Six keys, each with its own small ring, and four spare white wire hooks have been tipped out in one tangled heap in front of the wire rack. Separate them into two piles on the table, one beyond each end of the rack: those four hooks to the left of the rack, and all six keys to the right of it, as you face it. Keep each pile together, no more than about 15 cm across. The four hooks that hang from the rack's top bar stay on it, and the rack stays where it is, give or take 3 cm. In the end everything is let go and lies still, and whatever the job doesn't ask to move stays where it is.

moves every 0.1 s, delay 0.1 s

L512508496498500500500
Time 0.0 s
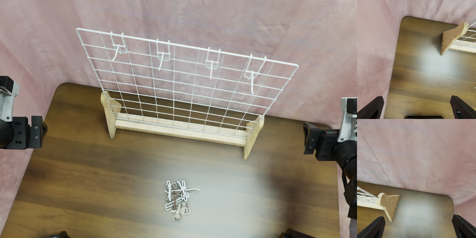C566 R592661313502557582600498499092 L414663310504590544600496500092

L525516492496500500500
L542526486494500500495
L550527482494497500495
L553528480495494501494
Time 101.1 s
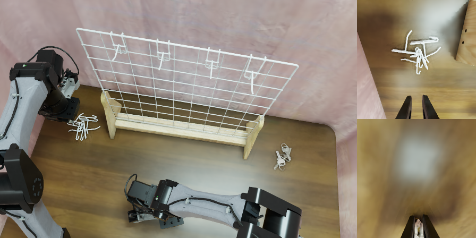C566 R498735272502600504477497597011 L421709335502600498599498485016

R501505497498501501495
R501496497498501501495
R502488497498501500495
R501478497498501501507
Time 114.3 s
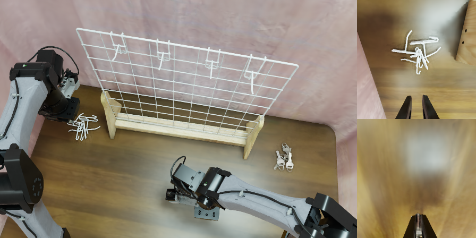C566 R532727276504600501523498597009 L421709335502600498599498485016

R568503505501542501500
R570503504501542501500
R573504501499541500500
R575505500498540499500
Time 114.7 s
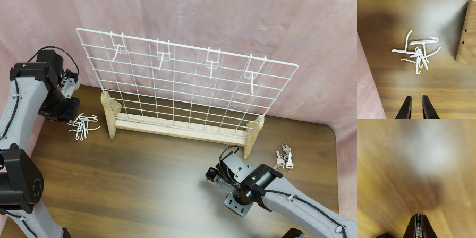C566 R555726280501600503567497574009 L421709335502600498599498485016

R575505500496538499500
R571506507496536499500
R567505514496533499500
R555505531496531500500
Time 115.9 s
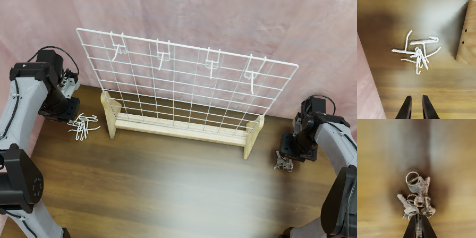C566 R593729313501600498596498471009 L421709335502600498599498485016

R497511507500504500500
R497509506500501500514
R497508505500500500511
R497499505500499500507
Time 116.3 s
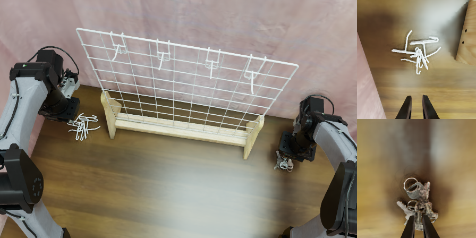C566 R593730314501600497594498467020 L421709335502600498599498485016

R497490504
R495471500
R493455493
R490446485
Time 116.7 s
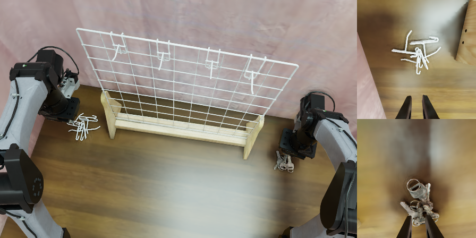C566 R593725316501600499594498467020 L421709335502600498599498485016

R489442480
R490454478497500500500
R491466478495500500500
R494481481495500501500
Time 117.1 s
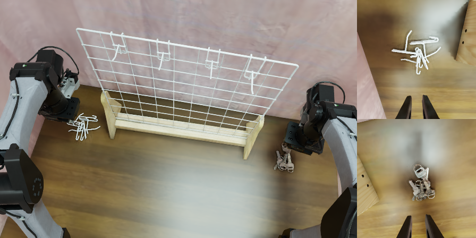C566 R591709314502600501594499467020 L421709335502600498599498485016

R496490486496499500500
R497493490
R498494494
R498494495
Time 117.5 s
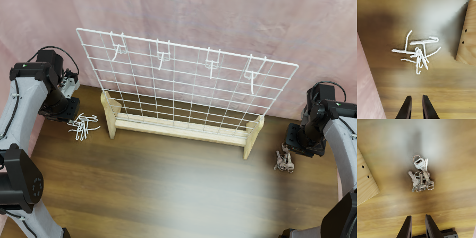C566 R590708311501600498594498467020 L421709335502600498599498485016

R498494496
R499494497
R499496498
hold
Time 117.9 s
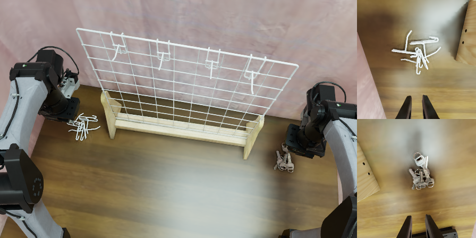C566 R590707310501600498595498467020 L421709335502600498599498485016

hold
hold
hold
hold
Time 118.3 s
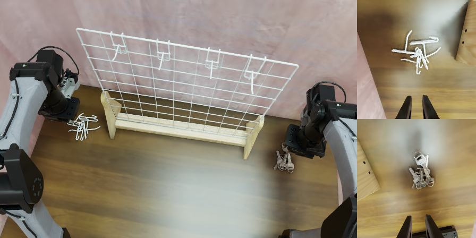C566 R589707310501600498595498468020 L421709335502600498599498485016

hold
hold
hold
hold
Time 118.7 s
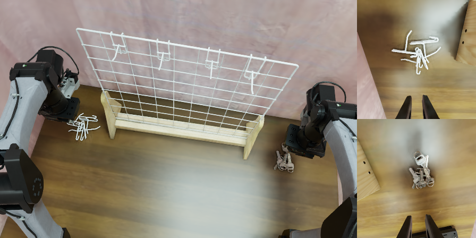C566 R589707310501600498595498468020 L421709335502600498599498485016

hold
hold
hold
hold
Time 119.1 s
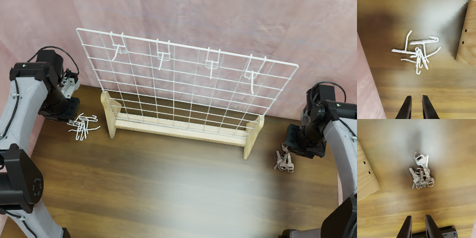C566 R589707310501600498595498468020 L421709335502600498599498485016

hold
hold
hold
hold
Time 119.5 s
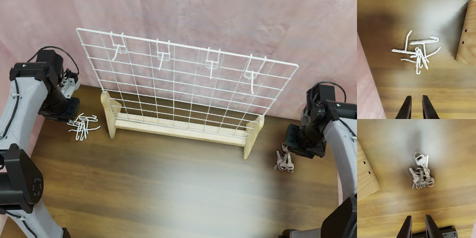C566 R589707310501600498595498468020 L421709335502600498599498485016

done
